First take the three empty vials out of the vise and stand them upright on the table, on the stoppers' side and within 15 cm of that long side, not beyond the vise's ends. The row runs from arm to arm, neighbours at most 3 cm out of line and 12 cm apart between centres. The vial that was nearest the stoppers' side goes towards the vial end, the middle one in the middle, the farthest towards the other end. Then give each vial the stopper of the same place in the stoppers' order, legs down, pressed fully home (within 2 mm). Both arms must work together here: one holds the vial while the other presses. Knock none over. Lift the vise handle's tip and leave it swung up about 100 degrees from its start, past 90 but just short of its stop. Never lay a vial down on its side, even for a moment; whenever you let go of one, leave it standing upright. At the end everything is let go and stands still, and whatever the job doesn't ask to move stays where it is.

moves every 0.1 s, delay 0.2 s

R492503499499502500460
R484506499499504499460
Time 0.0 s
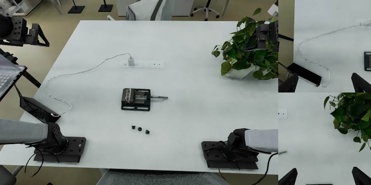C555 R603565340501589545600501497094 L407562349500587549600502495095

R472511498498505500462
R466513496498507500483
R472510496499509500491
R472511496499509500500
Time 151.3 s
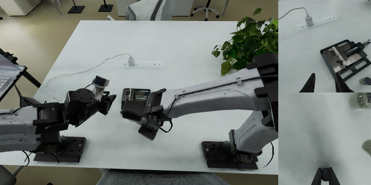C555 R512635292499600501549499587014 L468613328544548576586501449036

R490462510510487523500
R495471510511485523500
R497475511510484524500
R496474510510483526500
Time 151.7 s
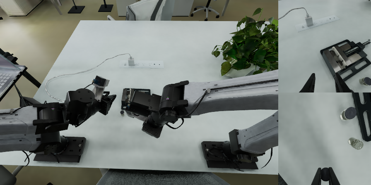C555 R512625293480598507539501592014 L468613328544548576586501449036

R495472508509481528500
R494471505509480529500
R495471503507479530500 L507501498500498500500
R495471502507478530500 L514502495501495499500
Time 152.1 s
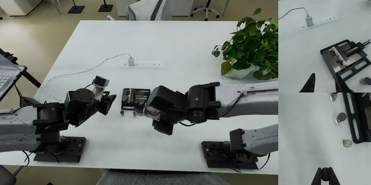C555 R516622295460591510525501597014 L468613328544548576586501449036

R495472501505478529500 L526501489501494498500
R495472498505478528500 L536497486502494496500
R492474497504481524500 L533489491503493493500
R493474495504482523500 L533487491503493491500
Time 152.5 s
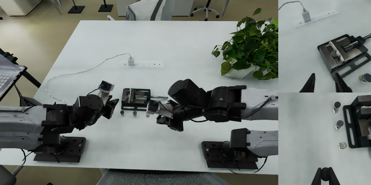C555 R520619297440580505510502599014 L474619323540552575586508449036

R494474495503483522500 L533491488502494492500
R497475496503483522500 L536496484501495495500
R498475496502484522500 L538498481501496496500
R499476495502484521500 L537498481501496497500
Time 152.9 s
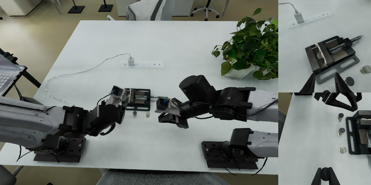C555 R522616298428570497498503600014 L485619318540550577587506451036

R500477494502484521500 L534501481500497499500
R501480497502488518500 L530505483500497498500
R501483500503492514500 L525508486500498498500
R501487501503494511500 L520509489
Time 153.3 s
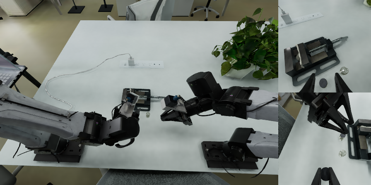C555 R524614298420559489489504599014 L498619312542548577587504450036

R500488502502496509500 L518506491500498497500
R500490501502496507500 L515501494500498496500
R498490499502496506500 L511502495500499496500
R497491498502497506500 L507505496
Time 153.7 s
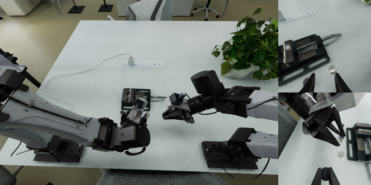C555 R525614300418555488488503599014 L504623308542549577587504451036

R497490498502497505500 L506507496
R497491499502497505500 L506507496
R497490499502497505500 L506506497501500499500
R497490500502498505500 L506506497
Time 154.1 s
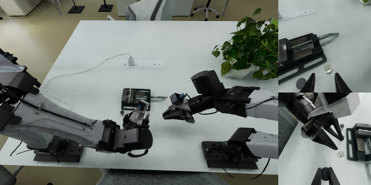C555 R525614299417555487486502599014 L505625308542549577587503450036

R497492500501499504500 L505506496
R498494501 L504503497
R499496501 L503501497
L502499498
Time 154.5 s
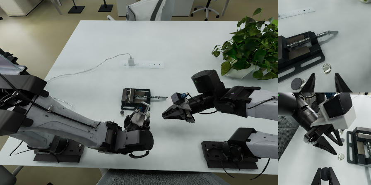C555 R524612299415551486484500599014 L506628307543549576587503450036

L502499498
L502500498
L501500498
L501500499
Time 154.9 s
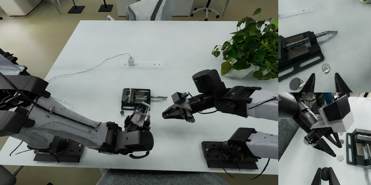C555 R524611299415551486484500599014 L506627307543548577587502450036

L501499500
hold
hold
hold
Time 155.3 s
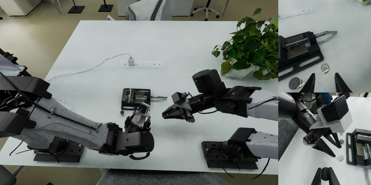C555 R524611299415551486484500599014 L507627307543547577587502450036

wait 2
L504507502499501499500
L508512505499502498500
L509511505499502498500
L509511505499502498500
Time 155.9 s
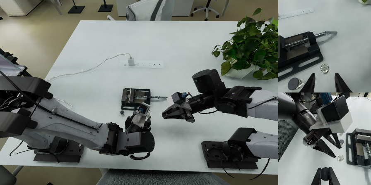C555 R524611299415551486484500599014 L507629307543547577587502451036

L508509506499502498500
L507510505499502498500
L506509505
L505508504499503500500
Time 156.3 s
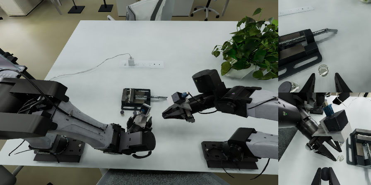C555 R524611299415551486484500599014 L509633309543547578587502451036

L503508504
L502509504
L501510503499502501500
L500508502
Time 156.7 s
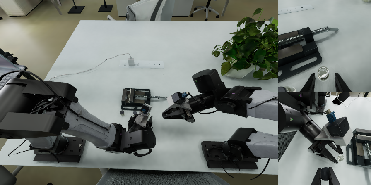C555 R524611299415551486484500599014 L510635310543546578587501451036

L500506501
L500503501
L500503501
L500503501
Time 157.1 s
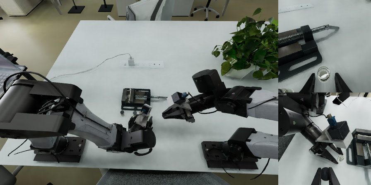C555 R524611299415551486484500599014 L510636310543546578587502451036

L500503501
L499504501
L499503500
L498503499
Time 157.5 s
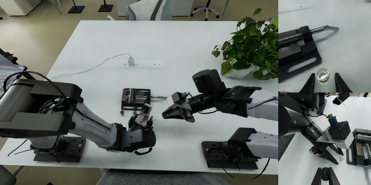C555 R524611299415551486484500599014 L510636311544546577587501450036

L499502499
hold
hold
hold
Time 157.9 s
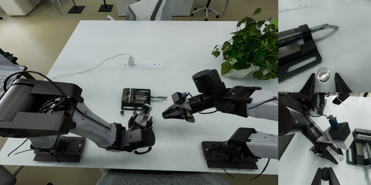C555 R524611299415551486484500599014 L510637311544547576586502449036

hold
L500500500500500501473
L499500500500500501473
L500500500500500500486
L499500500500500500489
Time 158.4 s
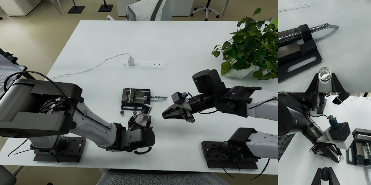C555 R524612299415551486484501599014 L510637311544547576586502449021

L499500500500500500489
L500500500500500500489
L498492500500500502490
L496484500500500503490
L497473498500502503490
L500462496500505501490
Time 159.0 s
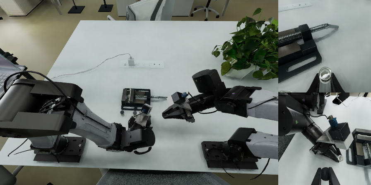C555 R524611299415551486484500599014 L509637311543548576586503449021

L509461490499512497490
L514466485499519495490
L512479480500525496490
L511484477500528496490
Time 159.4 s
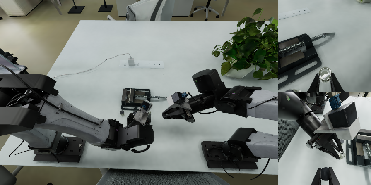C555 R524611299415551486484500599014 L510627309550548572582502442021

R497498499501498503500 L512484477501528495490
R494496499501495507500 L513480476500529494490
R490494497501491513500 L513479475500529493490
R487493495500487517500 L511480475500529493490
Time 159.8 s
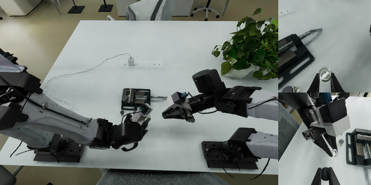C555 R524611300415550486484500599014 L509628303565551557564503424021

R484494492500485520500 L510481475500528493490
R482496490500485522500 L509482475500528494490
R480499489500489518500 L507483481501522494490
R479499489500493513500 L506483487501515494490
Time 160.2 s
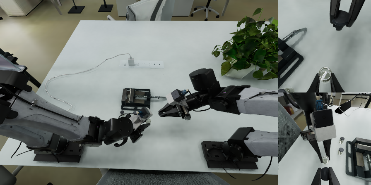C555 R519611300410537478475498597014 L508628298576553538543502410021

R481496491501496509500 L505485492501510494490
R486498490500497506500 L505484495501506494490
R491504490498498502500 L506483497500504493490
R494509489497499499500 L507482498500503493490
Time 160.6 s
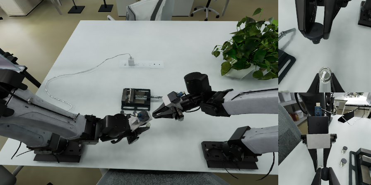C555 R513610299408528473471495596014 L508628295579554529533503406021

R496512489497499498500 L507482499500502493490
R497513490497499497500 L507483499500502493490
R497515490497499497500 L507483499500501493490
R497514490497499497500 L506485500501501494490
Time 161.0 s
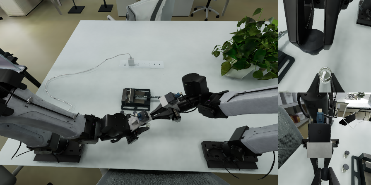C555 R511610297408527472470497595014 L508627295580553528532502405021

R499512491498500498500 L504490500500500496490
R501509493 L502495500
R502508494
R502508494
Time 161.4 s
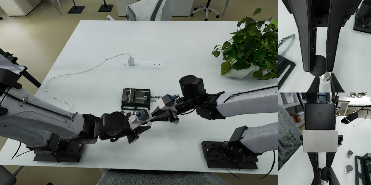C555 R510612296409528471469498595014 L509624295583549528531501405021

R502508494
R503509493
R502508495
R501505497
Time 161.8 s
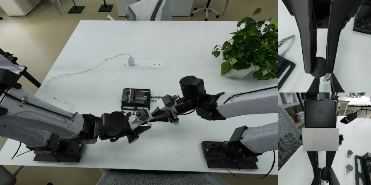C555 R510613295409528471469499595014 L509624295583548528531501405021

hold
hold
hold
hold
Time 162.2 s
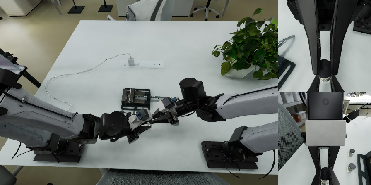C555 R510614295409529471469499595014 L509624295583548528531501405021

hold
R500502500
R499504500501500501500
R499507500
R499508500
R499504501
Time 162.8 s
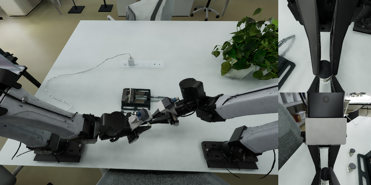C555 R510615294409529471469500595014 L509624295583548528531501405021

R499503501
R500504500500499501500
R500507499
R500505499499499499500
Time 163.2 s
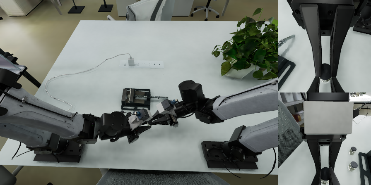C555 R510617294409529471469499595014 L509624295583548528531501405021

R501502499
hold
hold
hold
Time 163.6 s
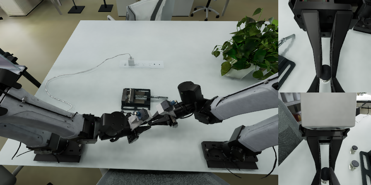C555 R510619294409529470469500595014 L509624295583549528531501405021

R501501499500500500515
R501501499500500500515
R501501499500500500511
hold
hold
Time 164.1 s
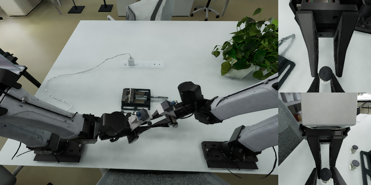C555 R510619294409529470469500595028 L509624295583549527531501405021

hold
R500493500
R500485500
R499485501
R498488502
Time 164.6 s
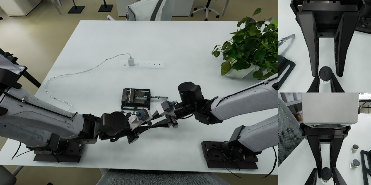C555 R511618294409529470469501595028 L509624295583549527531501405021

R497494503
R497496503
R496494504
R496494504
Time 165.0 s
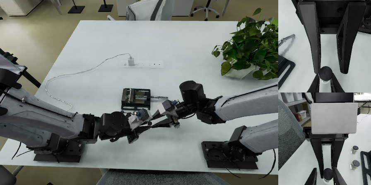C555 R511617293409530470469502595028 L509624295583549527531501405021

R496494504
R498496502
R499498501
hold
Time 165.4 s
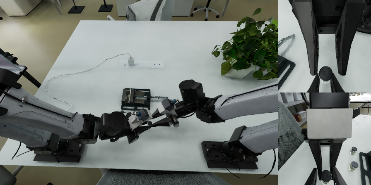C555 R510616294409529470469500595028 L509624295583549527531501405021

hold
R500499500500500500471
R500499500500500500471
R500499500500500500489
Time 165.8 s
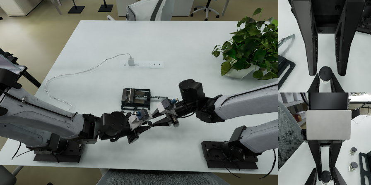C555 R510616294409529470469500595011 L509624295583549527531501405021

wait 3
R499502501501500501500
R498505502
R498509502502500502500
R499514501
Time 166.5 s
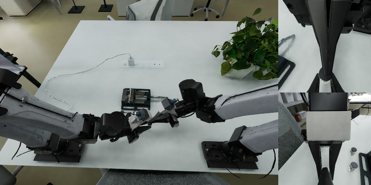C555 R510615294409529470469500595000 L509624295583549527531501405020

R501513499500500500500
R503512497
R505504495498500498500
R507501494496500496500
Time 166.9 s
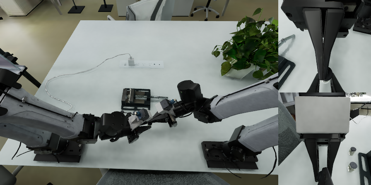C555 R509617295409528471469499595000 L509624295583549527531501405020

R512496494496499496500
R517492495496498496500
R528495498497497497500
R538500501498497497500
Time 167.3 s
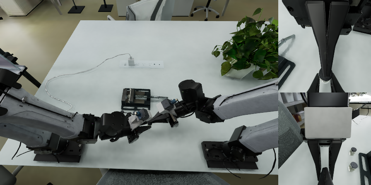C555 R511615294409529470469500595000 L509624295583549527531501405020

R539507509504502495500
R535511513509506494500
R530513518514510493500 L499501504501496500490
R528515522516513491500 L498501508501492501490
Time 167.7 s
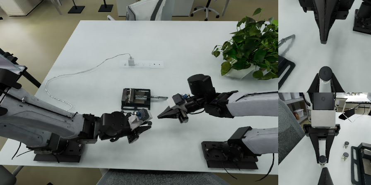C555 R521613300408532477474495596000 L509624295583549527531501405020

R529520524516514489500 L496502515501484501490
R530524523515515486500 L494505521501477502490
R531527522513515485500 L491509523500473503490
R531527521513515484500 L488515525500470505490
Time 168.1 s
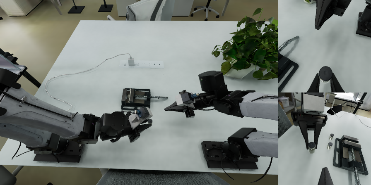C555 R529613309408540498487477596000 L510621297581546536540501408020

R532527522512514483500 L485518526500469506490
R531526522510514483500 L484518526500469507490
R527522518507512485500 L482517526501469507490
R522518514505509488500 L481517525501469507490
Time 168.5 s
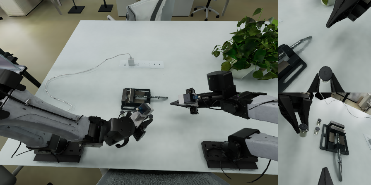C555 R537617317415550518498463593000 L511621303570546554561500421021

R515514507503506492500 L481519523501470507490
R510512502501503495500 L481522521502471507490
R506510499499502497500 L487527516501478505490
R505510498498501497500 L491530511501485503490
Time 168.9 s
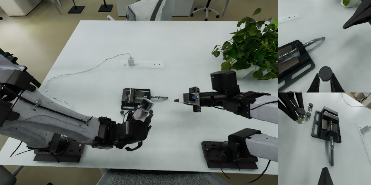C555 R541619321421555527501457590000 L511622308554547570580498440021

R505510497498501498500 L491527507501490503490
R504509497498501498500 L492524505502494502490
R504508497498501498500 L496519504502496501490
R502507497 L496518503502497501490
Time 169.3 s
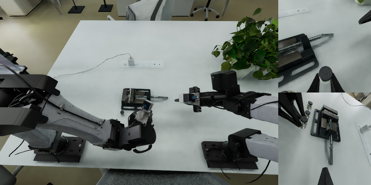C555 R542620321422556528501457590000 L511629310546548574585499448021

R501505498 L495518503502497502490
R501503499 L492517503502497503490
L490517503502497504490
L488518503502497505490
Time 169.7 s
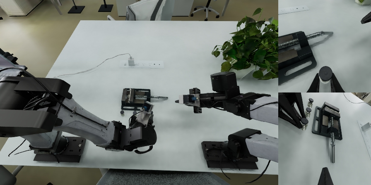C555 R543621320423557528501458591000 L512632310548547575585496448021

L487520503502497506490
L486519503502497507490
L486517503502497507490
L487514503502497506490
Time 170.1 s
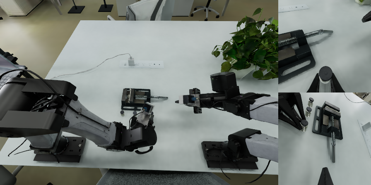C555 R543621320423558528501458591000 L513634310547547574585496448021

L487513503502497506490
L487513503503497506490
L487513503503497506490
L488512502502498506490
L490508501501499504490
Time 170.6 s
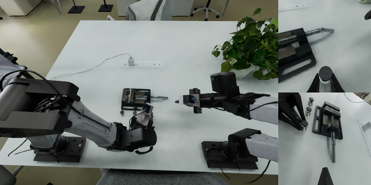C555 R543621320423558528501458591000 L512635310546547575586498449021

L492505501501499503490
L494504501
L497502500
L498502500
